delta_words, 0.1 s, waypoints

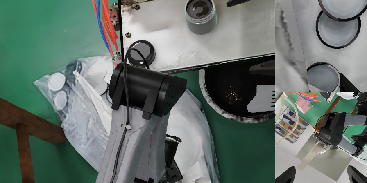R 31 459 219, -92 40 1, 25 60 -76, 90. L -192 989 106, -10 97 23, 91 0 41, 59. Camera 1013, -24 92 31, 97 25 0

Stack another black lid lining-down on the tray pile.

R right 0 tipaway 0 open 1 L right 7 up 90 away 19 tipaway 4 cw 4 tipright 10 close 7
